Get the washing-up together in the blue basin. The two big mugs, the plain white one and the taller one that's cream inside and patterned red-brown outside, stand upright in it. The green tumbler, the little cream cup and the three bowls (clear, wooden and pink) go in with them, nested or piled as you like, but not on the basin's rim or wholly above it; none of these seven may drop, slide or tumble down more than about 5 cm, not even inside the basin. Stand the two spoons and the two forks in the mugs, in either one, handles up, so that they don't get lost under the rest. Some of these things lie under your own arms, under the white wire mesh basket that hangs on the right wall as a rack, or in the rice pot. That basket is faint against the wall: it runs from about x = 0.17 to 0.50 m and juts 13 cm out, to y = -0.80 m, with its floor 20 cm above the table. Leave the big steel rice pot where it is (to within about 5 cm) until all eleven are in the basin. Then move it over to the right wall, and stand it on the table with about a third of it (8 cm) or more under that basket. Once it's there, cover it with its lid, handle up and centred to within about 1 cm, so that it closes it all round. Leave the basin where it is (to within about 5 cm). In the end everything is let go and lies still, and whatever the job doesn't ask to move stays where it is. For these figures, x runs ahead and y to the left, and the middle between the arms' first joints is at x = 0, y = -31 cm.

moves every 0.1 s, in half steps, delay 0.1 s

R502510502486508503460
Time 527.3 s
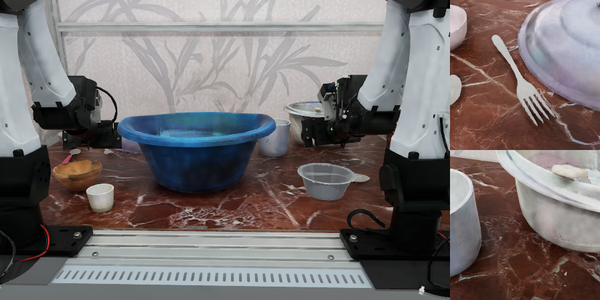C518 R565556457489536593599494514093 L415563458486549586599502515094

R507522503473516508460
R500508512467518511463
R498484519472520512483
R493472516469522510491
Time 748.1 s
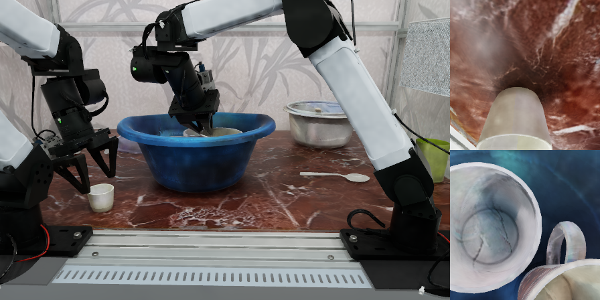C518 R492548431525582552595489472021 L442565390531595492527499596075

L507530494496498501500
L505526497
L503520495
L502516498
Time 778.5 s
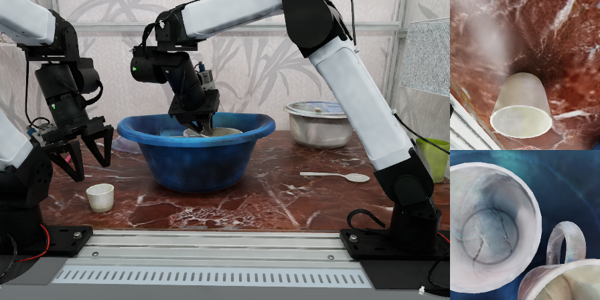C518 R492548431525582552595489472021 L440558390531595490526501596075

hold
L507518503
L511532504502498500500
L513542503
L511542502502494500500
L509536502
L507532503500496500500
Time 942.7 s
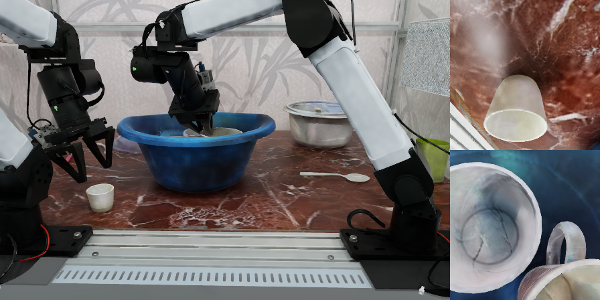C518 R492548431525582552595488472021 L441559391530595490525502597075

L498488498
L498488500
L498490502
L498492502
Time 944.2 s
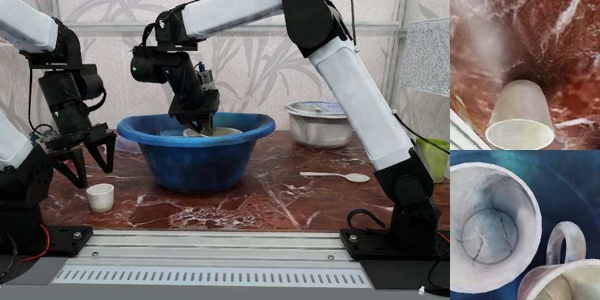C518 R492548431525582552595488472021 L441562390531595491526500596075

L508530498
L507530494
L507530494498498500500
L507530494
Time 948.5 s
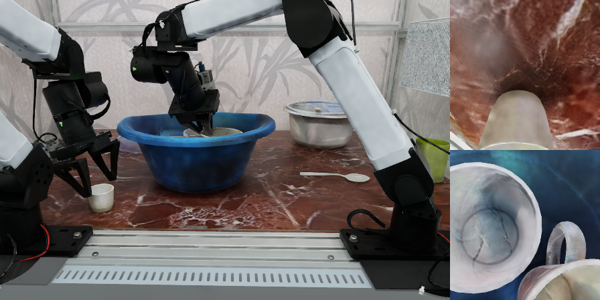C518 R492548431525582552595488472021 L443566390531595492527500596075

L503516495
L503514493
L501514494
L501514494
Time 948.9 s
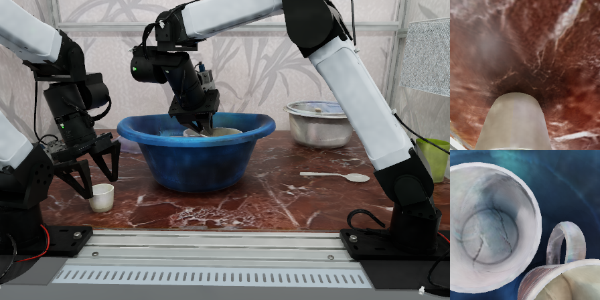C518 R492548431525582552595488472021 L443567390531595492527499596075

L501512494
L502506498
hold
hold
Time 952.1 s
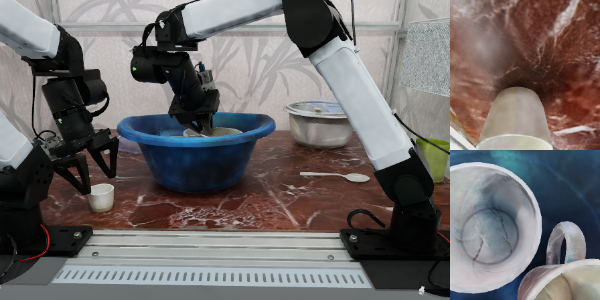C518 R492548431525582552595488472021 L443565390531595492527499596075

L505526493
L503522493
L501516496
L501514496
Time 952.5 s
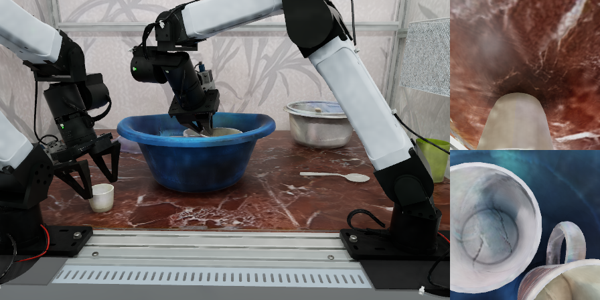C518 R492548431525582552595488472021 L443567390531595492527499596075

L501512494
L501512494
L501510494
L499506496
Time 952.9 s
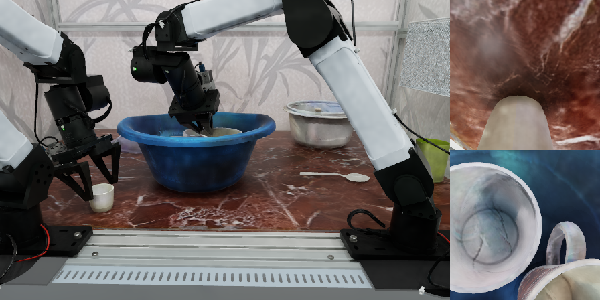C518 R492548431525582552595488472021 L443568390530595491526501596075

hold
hold
hold
L500502498500500500460
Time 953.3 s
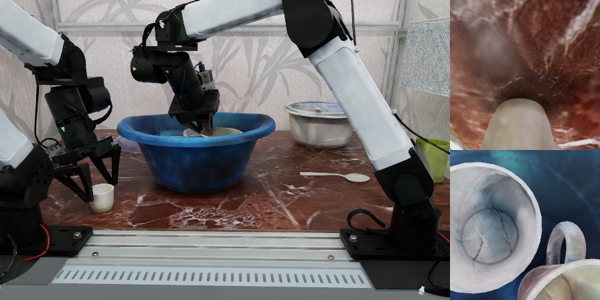C518 R492548431525582552595488472021 L443568390530595491526501597075

L500500498500500500460
L500500500500500500460
L500500500500500500460
L500500500500500500460
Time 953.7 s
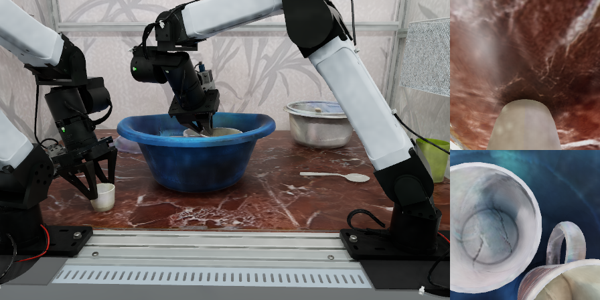C518 R492548431525582552595488472021 L443568390530595491526501597049

L500500500500500500460
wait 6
R502480481499504496509
R503460465499506494509
R494438450494498493505
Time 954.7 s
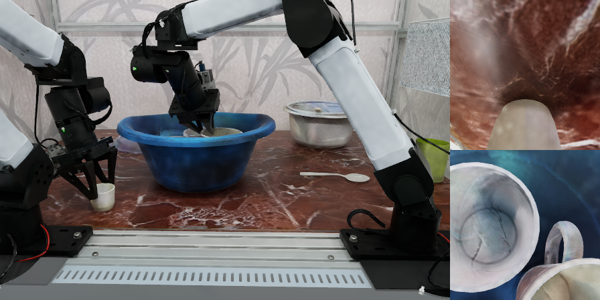C518 R492545430526582551595489471029 L443568390530595491526501597049

R488434441490488490500
R497462456487488488500
R521470461480480484500
R538472464474470481500
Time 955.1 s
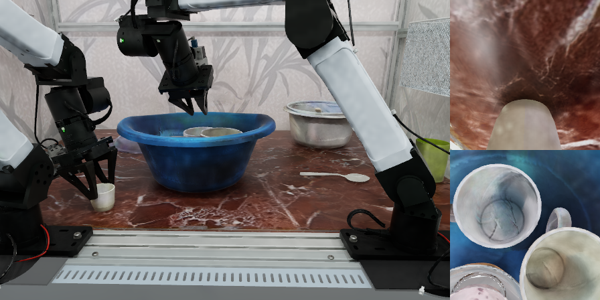C518 R488534423522583552597488477029 L443568390530595491526501597049

R560462472470462482500 L497474484494500501490
R580448480469458486500 L494448471486502503490
R567454488478470490500 L494450473488502502490
R564468495478470492500 L496432480494506501490
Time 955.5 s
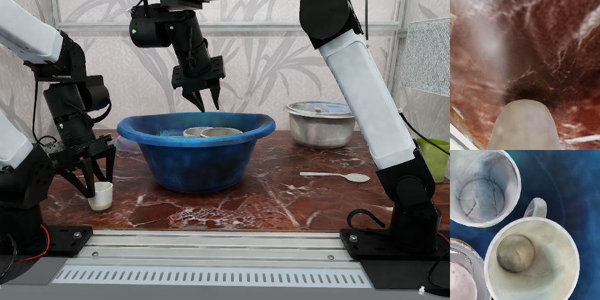C518 R498528421522587545598479495029 L443564388530595488526504596049

R562490496478468490500 L498422480498510500490
R564502495475468489500 L498412482500514500490
R568496505478468492500 L505406485504518499490
R567494507479468496500 L506408478504522499490
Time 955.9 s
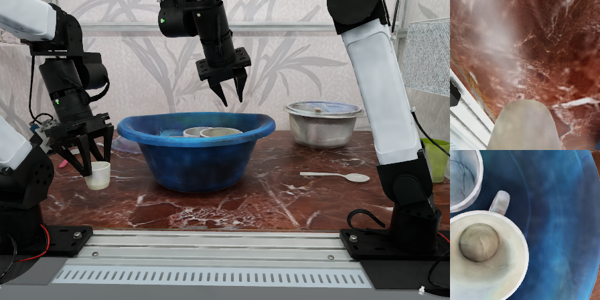C518 R509528422523590538595471509029 L443553388530595489529502596049

R566498505479466496500 L510412478504524499490
R568502505479466496500 L515410485506528499490
R568506505481464496500 L520410490506532499490
R568508503481464496500 L524414495507532496490
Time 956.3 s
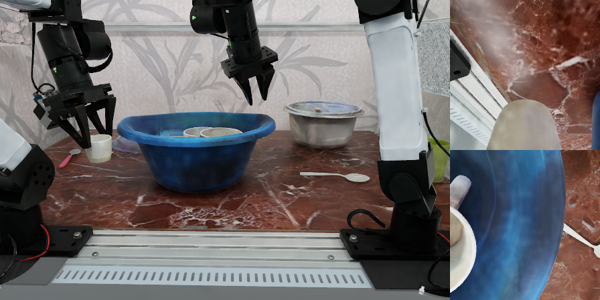C518 R523529423524592531591468525029 L446539387530595490541497591049

R568510503481464498500 L527424503507532496490
R570510502481462498500 L532434508507534496490
R570512502481464496500 L536438515508534498490
R570512502481462496500 L538448525508534498490
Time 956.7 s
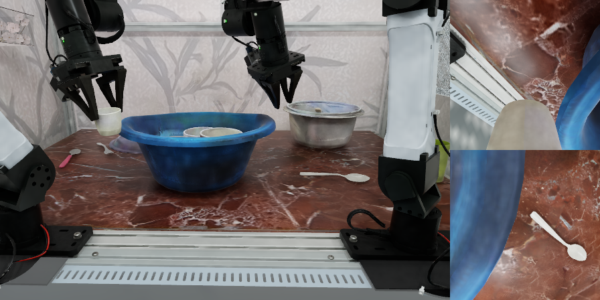C518 R537531424525594525586467540029 L452528389529595489555493583049

R570514502481462496500 L539458533508536498490
R569514500481462496500 L537470533506536499490
R569514500481462496500 L541482541502538502490
R570514502483462495500 L542490545502538502490
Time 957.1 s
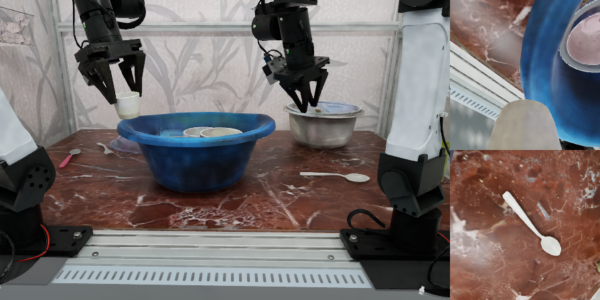C518 R551533425527594518577467554029 L459524396528595486568491573049

R567514501483464495500 L542494547500538502490
R570514502483462495500 L541506549500538502490
R572514502481462496500 L541512551500538502490
R570514502483464495500 L539518549500536502490
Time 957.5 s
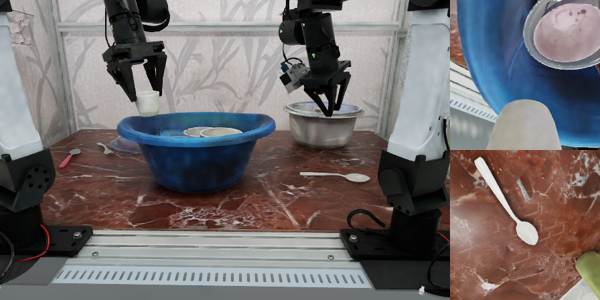C518 R564536425530595513568470567029 L466526405523595480579494561049

R572514502482462493500 L538526547500534502490
R574514501482462493500 L536532546500532502490
R574512503484462493500 L535534544500528500490
R576512505484464491500 L531538541502526500490
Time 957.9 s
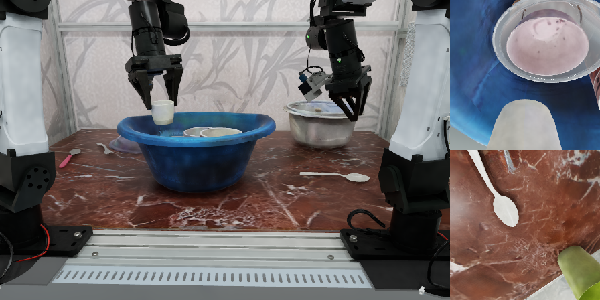C518 R578538425533594507557475578029 L471532411517595473586499550049

R578512503484464491500 L528542535502522500490
R576514503484466491500 L524540530502522500490
R580516500482468491500 L519542525502518498490
R580516500482470491500 L515542522504514497490
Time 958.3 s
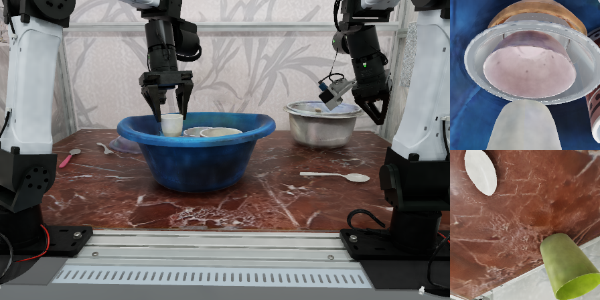C518 R591540425537593503546479586029 L474540415513595470590502543049

R578518501482472493500 L511542516504510497490
R571522500482474493500 L504542509502508500490
R563524499483476495500 L501540506500508500490
R553524501485480497500 L501534504500506498490
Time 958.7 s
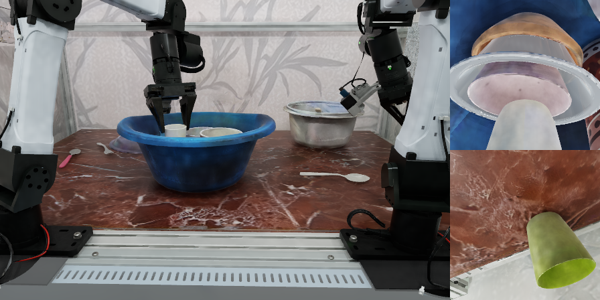C518 R604542424541591500538484591029 L474546416512595470591501541049

R543520501487482497500 L501528504
R533518501489486498500 L500522502
R527518501492488500500 L500520502
R522518500492490500500 L500520500
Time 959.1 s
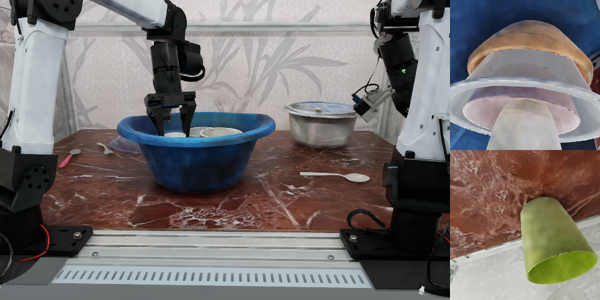C518 R610543424543590498532487594029 L474550416512595470591501540049

R520518500492492502500 L498518500
R516516499494494501500 L498514500
R516516499494494501500 L498512502
R516516499494494501500 L498510502502504500490
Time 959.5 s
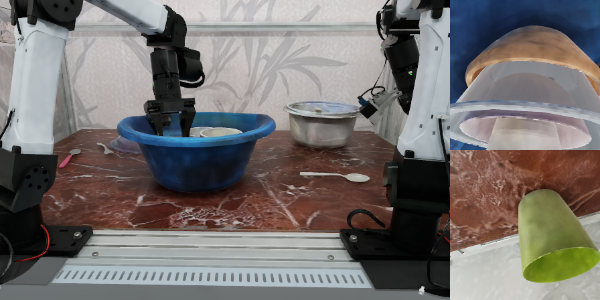C518 R613544424543590497530488595029 L473553415511595469592502540049

R514516499494496501500 L498508502
R508516498494496501500 L498504502
R502514500
R500512500
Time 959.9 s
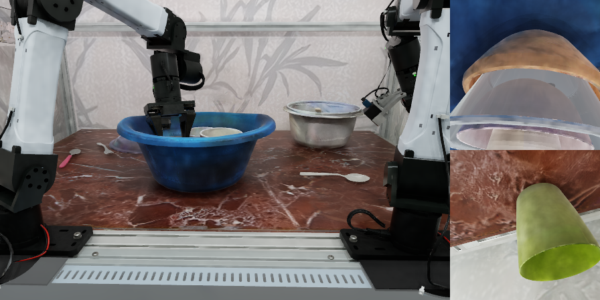C518 R615544424544590497529489595029 L473554415512595470592502540049

R500512498
R500512498
R500512498
R498508498
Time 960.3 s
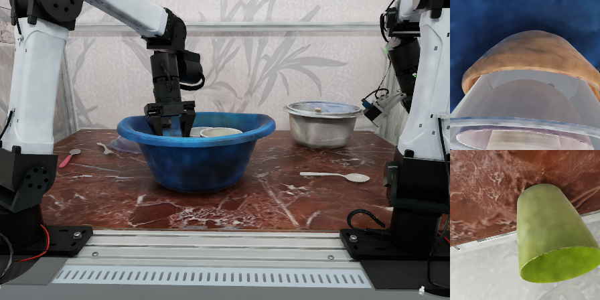C518 R615545423544590496528490595029 L473554415511595470592501539049

R498504500
hold
hold
R508516500 L500500500500500500514
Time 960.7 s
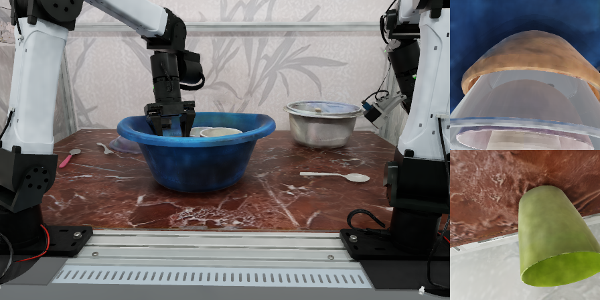C518 R615546423544590496528491596029 L473554415511595470592501538049

R518530498502498500500 L500500500500500500513
R518530498 L500500500500500500512
R515528503
R512520510
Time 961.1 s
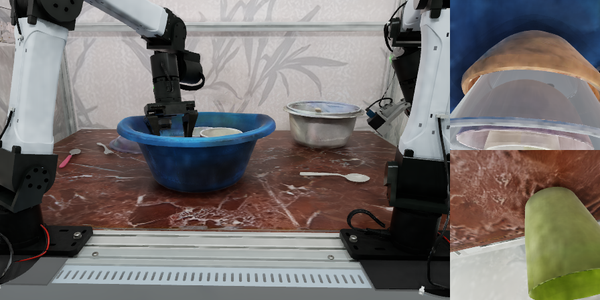C518 R618550422544590495528492596029 L473554415511595470592501538061

R512522508
R511520504502500502500
R509518504
R507516505
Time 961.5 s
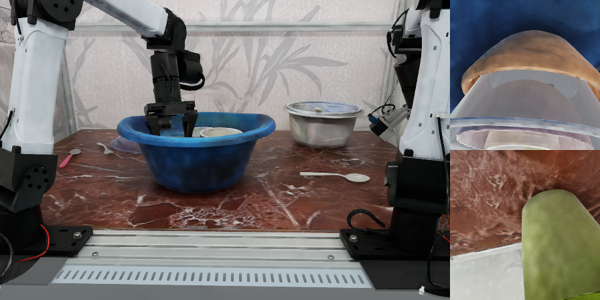C518 R620553422544590495528491596029 L473554415511595470592501538061

R507516503
R507516503
R505512503
R501506504
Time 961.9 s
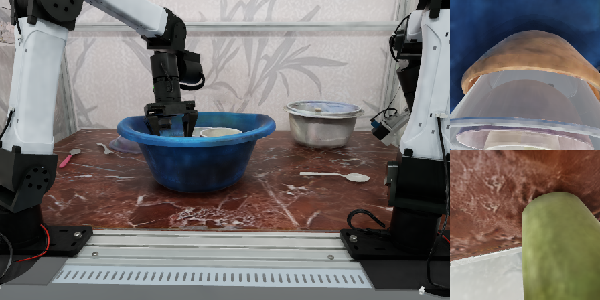C518 R621556421544590495528491595029 L473554415511595470592501538061

R499502504
hold
hold
hold
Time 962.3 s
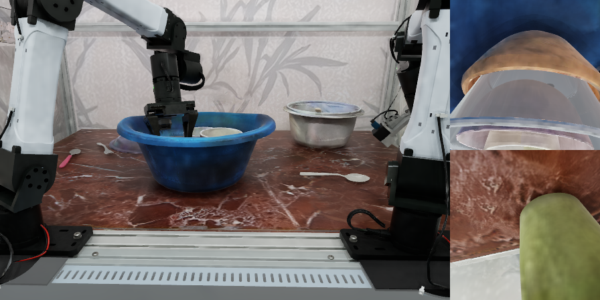C518 R621556422544590496528491596029 L473554415511595470592501538061

R498502500500500502471
R500502500500500500471
R500500500500502500489
hold
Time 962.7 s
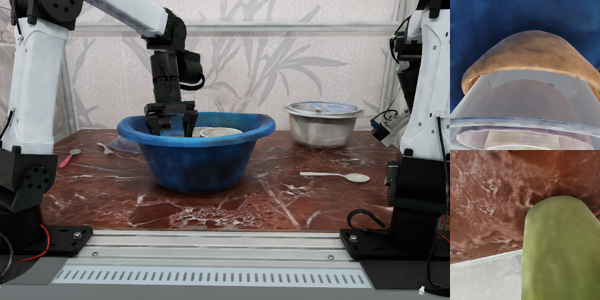C518 R621556422543590496528491596005 L473554415511595470592501538061

hold
hold
hold
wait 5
R475478489496506501496 L489472498495502503500
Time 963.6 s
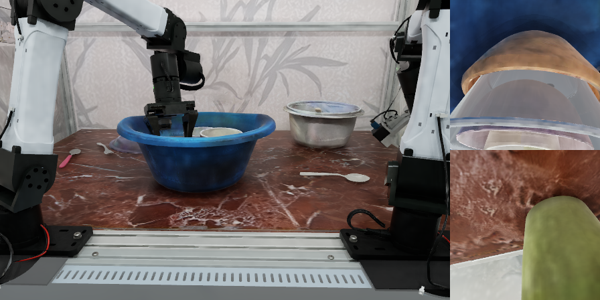C518 R621556422543590496528491595005 L473554415511595470592501538061

R449458478495510503496 L479444496491504506500
R416430488496500503496 L469418517499508506500
R396410501502490502496 L460410533507512507500
R398406502508486500496 L442428534514514509500
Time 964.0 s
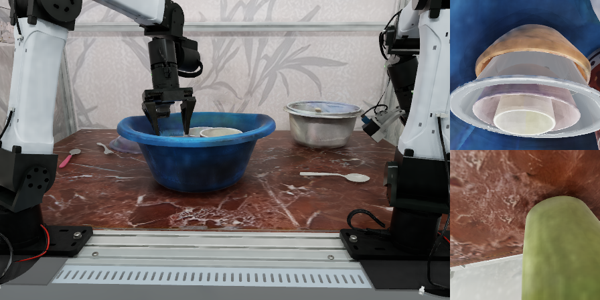C518 R610551423541591494527494596005 L471543419511596473593499536061

R411416496508486500496 L431446532518514509500
R422430489504486501496 L424456530522514508500
R446450486502490502496 L444458524521512504500
R445450491504488501496 L442456526527512501500
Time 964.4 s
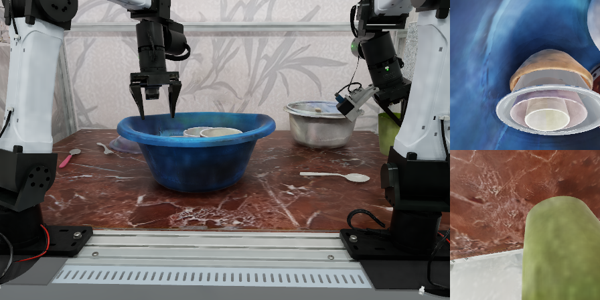C518 R596540424542591501517492598005 L461538425507598480595500532061

R439446492507486503496 L438462529531512500500
R424436499511480504496 L426466537537512501500
R440446498511484504496 L441476532531510500500
R442448497509484504496 L442484536533512501500
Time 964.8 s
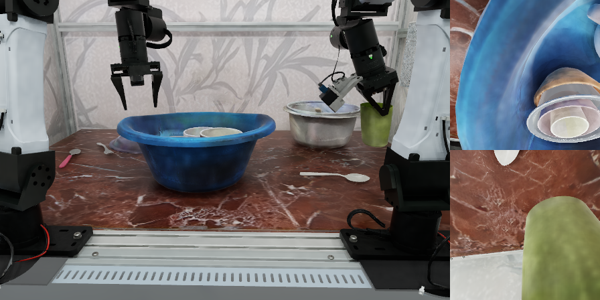C518 R586534426541591507507489599005 L450533428506600493596496529061

R438450498507482505496 L441492541533512503500
R425444505509478504496 L427496543538512505500
R439458502507482505496 L443490540535510503500
R441464500505484505496 L444492544538510505500
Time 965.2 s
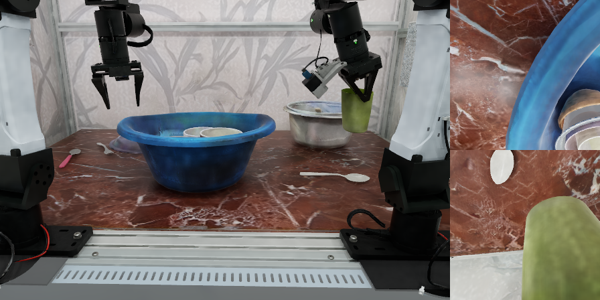C518 R575527427538591516496484599004 L440534432505600504597494525061

R437466501503482504496 L442498548540510504500
R424458505505478505496 L431506553544510505500
R439464502505482505496 L447500550538508505500
R443466501507484503496 L453502552538510505500
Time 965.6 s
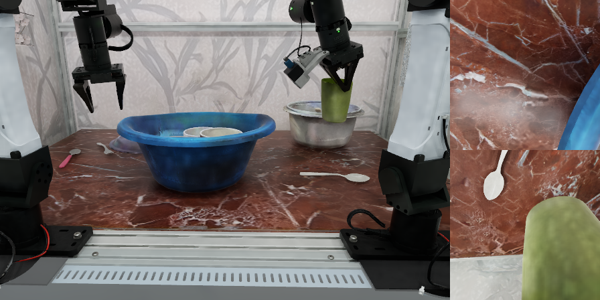C518 R564522429535591522485482597004 L429538434503599516597494523061

R439466500507482503496 L454508556538510507500
R422460508509478502496 L443518552538508507500
R440464506509482502496 L455506548536506505500
R442468506509482502496 L461502551536506505500
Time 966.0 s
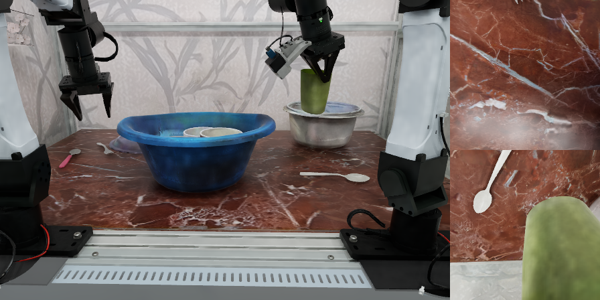C518 R553517430531591529475479594004 L421543438500597526598494520061

R438472504508482500496 L463502550536508505500
R422470506510478500496 L456512546536506507500
R436476507510482500496 L466504542532506506500
R440478504510482500496 L470500543531506504500
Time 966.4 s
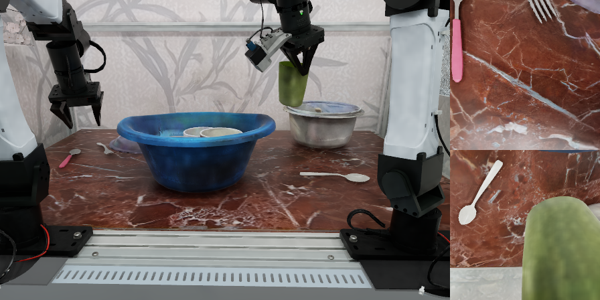C518 R541514431526590534464476590004 L414549439497594533598496519061

R437478503510482500496 L470496545533506503500
R422476506510478500496 L464502542532504506500
R435482503508482500496 L473496536529504504500
R439488502508482498496 L475492540529506504500
